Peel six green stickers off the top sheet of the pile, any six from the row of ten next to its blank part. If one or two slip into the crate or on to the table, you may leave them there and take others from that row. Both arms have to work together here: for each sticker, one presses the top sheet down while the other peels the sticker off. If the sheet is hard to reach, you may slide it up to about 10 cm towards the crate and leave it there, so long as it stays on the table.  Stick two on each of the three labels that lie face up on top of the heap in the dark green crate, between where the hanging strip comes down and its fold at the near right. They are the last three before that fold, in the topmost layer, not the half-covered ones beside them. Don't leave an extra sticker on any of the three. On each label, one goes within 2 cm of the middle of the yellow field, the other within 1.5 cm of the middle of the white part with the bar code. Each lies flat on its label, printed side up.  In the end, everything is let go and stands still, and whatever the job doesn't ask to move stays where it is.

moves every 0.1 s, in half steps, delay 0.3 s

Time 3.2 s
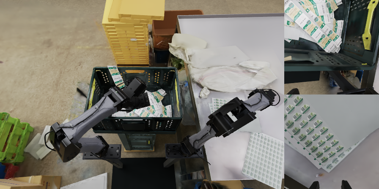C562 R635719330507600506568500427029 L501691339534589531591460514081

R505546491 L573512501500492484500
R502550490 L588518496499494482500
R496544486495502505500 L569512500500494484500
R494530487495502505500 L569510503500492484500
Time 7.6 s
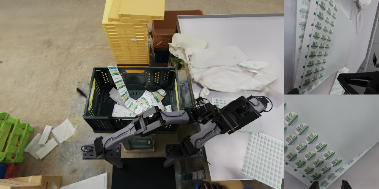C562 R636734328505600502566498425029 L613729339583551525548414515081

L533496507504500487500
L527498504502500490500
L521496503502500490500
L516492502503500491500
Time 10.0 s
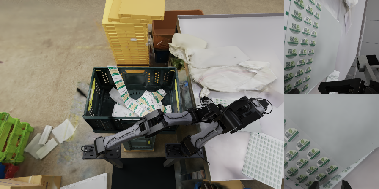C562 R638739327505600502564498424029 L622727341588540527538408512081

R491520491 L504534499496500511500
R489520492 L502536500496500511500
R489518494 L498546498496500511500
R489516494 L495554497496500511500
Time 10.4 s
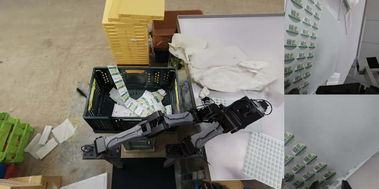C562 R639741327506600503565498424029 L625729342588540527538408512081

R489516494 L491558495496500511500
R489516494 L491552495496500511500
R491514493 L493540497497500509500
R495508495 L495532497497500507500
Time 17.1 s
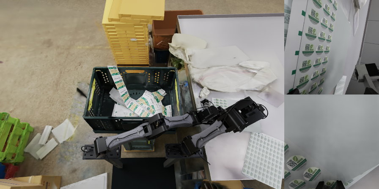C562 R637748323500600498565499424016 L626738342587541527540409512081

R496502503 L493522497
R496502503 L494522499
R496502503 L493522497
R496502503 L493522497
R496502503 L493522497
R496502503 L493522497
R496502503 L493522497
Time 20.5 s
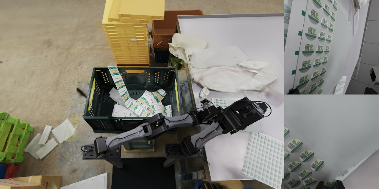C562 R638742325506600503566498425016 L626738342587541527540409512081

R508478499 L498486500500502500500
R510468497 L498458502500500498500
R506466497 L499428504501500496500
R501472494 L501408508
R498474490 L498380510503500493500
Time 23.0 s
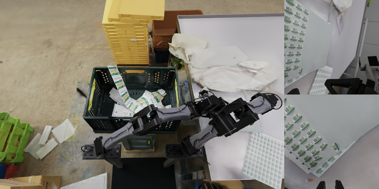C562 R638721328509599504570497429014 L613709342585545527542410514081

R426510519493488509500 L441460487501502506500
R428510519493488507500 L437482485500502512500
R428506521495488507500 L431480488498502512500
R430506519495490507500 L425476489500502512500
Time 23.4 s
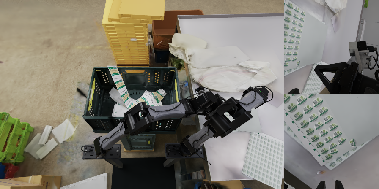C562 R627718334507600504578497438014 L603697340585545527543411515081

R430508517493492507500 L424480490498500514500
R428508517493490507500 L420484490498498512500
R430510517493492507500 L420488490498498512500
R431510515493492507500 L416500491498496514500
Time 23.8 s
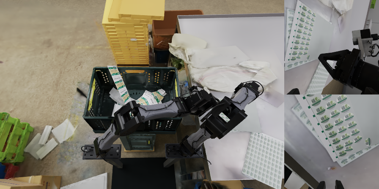C562 R618716339506600505584498446014 L591693339582551527548414517081

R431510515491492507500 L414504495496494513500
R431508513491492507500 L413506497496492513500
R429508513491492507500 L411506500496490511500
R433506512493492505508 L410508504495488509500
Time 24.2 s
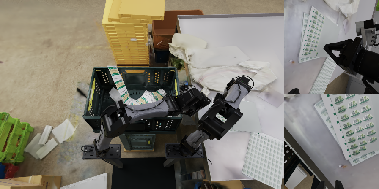C562 R609715344505600505588498453014 L577690337578556528552417520081

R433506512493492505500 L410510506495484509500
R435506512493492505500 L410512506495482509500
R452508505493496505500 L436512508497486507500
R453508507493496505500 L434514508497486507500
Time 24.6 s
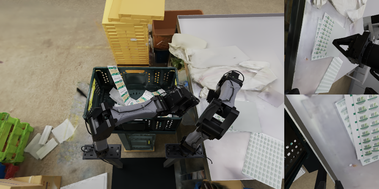C562 R601713348503600505591499459013 L564689337575560529555420524081

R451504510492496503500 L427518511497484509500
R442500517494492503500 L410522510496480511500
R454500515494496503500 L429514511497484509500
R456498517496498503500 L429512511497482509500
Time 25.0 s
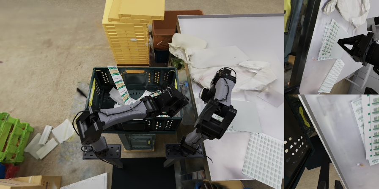C562 R592713350502600503594499466013 L551689337571563532555422530081

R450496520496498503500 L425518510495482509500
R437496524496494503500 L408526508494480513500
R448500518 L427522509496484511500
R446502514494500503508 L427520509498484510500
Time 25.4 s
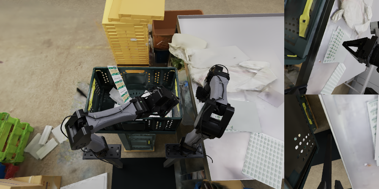C562 R585712353501600502596500471013 L539689337568565536554424535081

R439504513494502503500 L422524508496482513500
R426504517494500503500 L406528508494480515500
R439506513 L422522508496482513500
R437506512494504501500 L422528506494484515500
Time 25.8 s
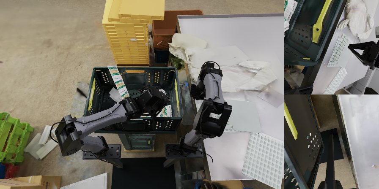C562 R578711356501600502597500476011 L529689338564567539554426540081

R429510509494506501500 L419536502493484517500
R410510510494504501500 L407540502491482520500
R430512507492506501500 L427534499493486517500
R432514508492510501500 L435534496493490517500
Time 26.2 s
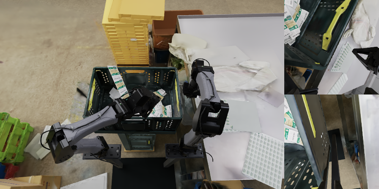C562 R566709359500600503598500479011 L515690339558570543552428547081

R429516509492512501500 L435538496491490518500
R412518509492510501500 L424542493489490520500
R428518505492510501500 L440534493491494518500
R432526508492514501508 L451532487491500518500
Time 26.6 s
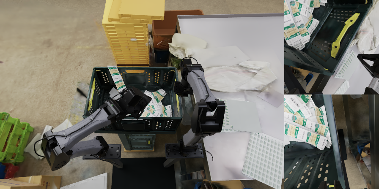C562 R555708360500600503598501481011 L505691339552573545551432552081

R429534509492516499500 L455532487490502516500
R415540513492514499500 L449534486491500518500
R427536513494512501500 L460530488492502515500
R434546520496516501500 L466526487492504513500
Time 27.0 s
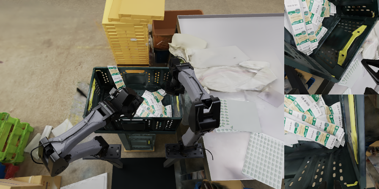C562 R543709361500600502598501479010 L495694339545577545551436558081

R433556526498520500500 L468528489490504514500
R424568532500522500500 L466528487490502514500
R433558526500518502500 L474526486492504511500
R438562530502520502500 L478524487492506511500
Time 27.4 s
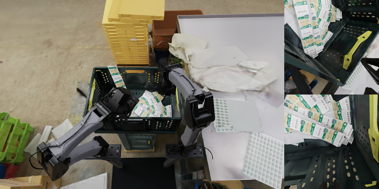C562 R534712361500600499597500477010 L489695338541579545551439561081

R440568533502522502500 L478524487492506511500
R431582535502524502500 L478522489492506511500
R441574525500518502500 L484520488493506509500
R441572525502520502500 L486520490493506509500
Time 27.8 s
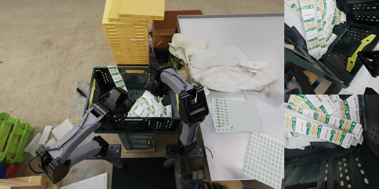C562 R524720365500600499595499470010 L484696338538582544552442563081

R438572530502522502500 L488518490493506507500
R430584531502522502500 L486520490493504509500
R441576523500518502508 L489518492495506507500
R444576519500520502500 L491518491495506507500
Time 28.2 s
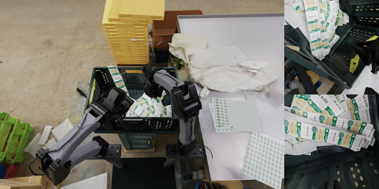C562 R516729367500600499593499463010 L482696337537583543553444563081

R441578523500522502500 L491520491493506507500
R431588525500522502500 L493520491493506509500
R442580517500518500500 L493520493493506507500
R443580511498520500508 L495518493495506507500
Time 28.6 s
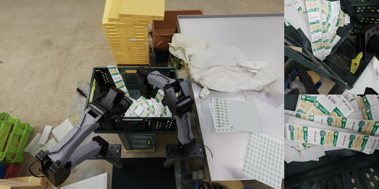C562 R509737371500600500590500456008 L481696337537583542553444564081

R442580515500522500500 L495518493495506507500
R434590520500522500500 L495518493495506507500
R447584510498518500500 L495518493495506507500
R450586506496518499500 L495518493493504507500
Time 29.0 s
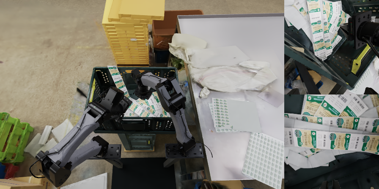C562 R502745374500600500587500451007 L480697336536583542554445564081

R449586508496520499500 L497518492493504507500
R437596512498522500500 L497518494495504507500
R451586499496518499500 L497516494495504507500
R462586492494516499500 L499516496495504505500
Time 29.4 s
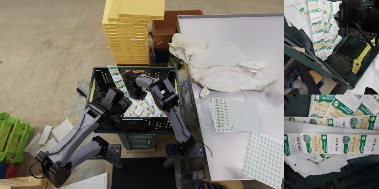C562 R494754377499600501583501444007 L480697336536584542554445564081

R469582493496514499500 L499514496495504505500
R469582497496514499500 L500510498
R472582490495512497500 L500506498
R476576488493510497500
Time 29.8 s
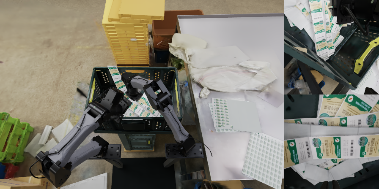C562 R486762380499600501579502439007 L479698336535584540556446564081

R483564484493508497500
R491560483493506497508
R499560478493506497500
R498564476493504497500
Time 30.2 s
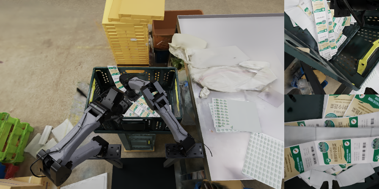C562 R482768382498600502576502436007 L479699335534586538557449564081

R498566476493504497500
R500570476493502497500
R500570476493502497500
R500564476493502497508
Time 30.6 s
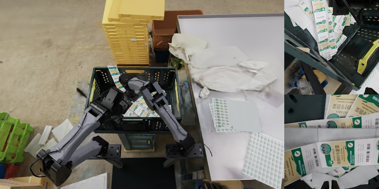C562 R482770383498600502576503435005 L480699335534586538557449564081

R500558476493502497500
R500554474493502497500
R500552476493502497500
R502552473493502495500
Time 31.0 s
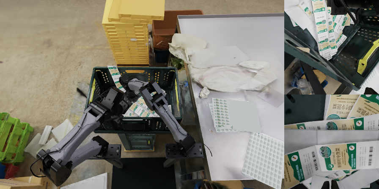C562 R482772383498600502576503435004 L480699335534586538557449564081

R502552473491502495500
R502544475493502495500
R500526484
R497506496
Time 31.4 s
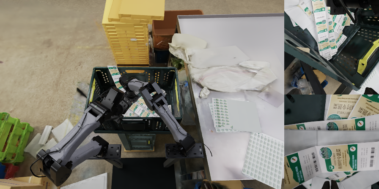C562 R482775382499600501576502435004 L480699335534586538557449564081

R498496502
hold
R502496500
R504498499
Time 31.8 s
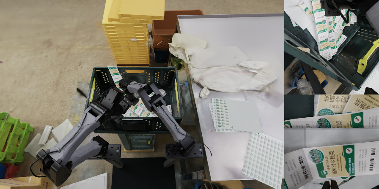C562 R482779379500600499575499434004 L480699335534586538557449564081

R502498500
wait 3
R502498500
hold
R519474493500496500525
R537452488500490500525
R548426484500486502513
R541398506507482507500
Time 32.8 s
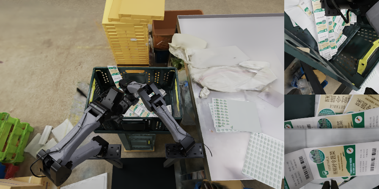C562 R482779379500600499575499434009 L479699335534586538557449564081

R539388518512482510500
R525414518509484509500
R530424508507482505500
R536430498505480503500
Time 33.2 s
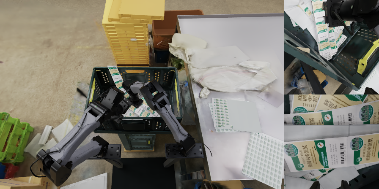C562 R491770374502600496579496438028 L479699335534586538557449564081

R551420488502480502500
R540426498505484503500
R540420500505484503500
R547422489502482502500
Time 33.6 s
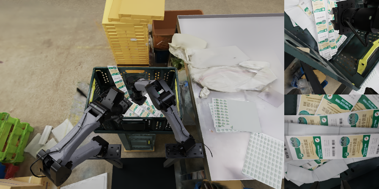C562 R497761372501600497583498444028 L479699335534586538557448564081

R557418479498480498500
R548430484498482498500
R547428487500482500500
R552428480498480498500
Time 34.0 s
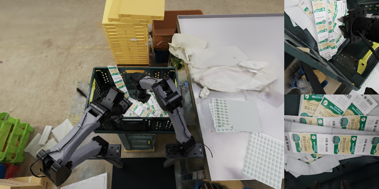C562 R503751372500600499586500449028 L479699335534586538557448564081

R562420472498480498500
R550430480500482498500
R551428478500482498500
R553428476498480498500
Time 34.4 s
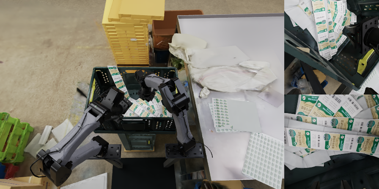C562 R508743370499600500589501454028 L479699335534586538557448564081

R562422470495478497500
R553434476498482498500
R553434474498482498500 L514500500502502498500
R556436469495480497500 L530502499502504498500
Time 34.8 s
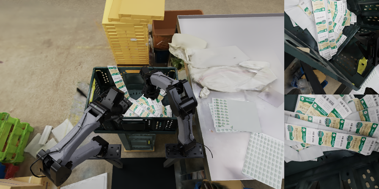C562 R515733369499600501592501460028 L479699335534586538557448564081

R566428468495480497500 L542504500503506495500
R554438471498484498500 L539504504504504497500
R561444472498484498500 L552504510505504495500
R568450471498484498500 L571504513507504495500
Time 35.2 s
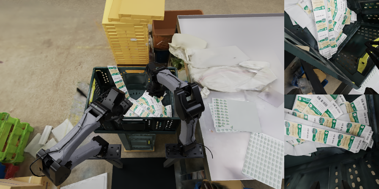C562 R522724367499600501594501466028 L481699334536586537558448563081

R582450469495484497500 L589504515509508493500
R566458472496486499500 L569500518511502492500
R567468474498486498500 L572496521513500490500
R573478475498486498500 L580494520515502490500
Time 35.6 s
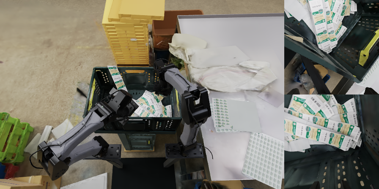C562 R533716364499600501595501470028 L491701332540586533562449559081

R589480474498488498500 L598500517513506490500
R570480479498490498500 L580494520513504490500
R568484479500488500500 L584484521514504488500
R572488479500488500500 L592478522516504485500
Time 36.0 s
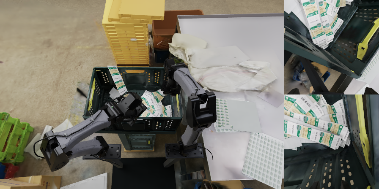C562 R545713362499600500596501472028 L502704331543585532564447555081

R585492477500490500500 L610478519516508483500
R568488483500492500500 L592476522514504484500
R564490482502488500500 L594472522515504481500
R568492479502488500500 L600472521515506481500
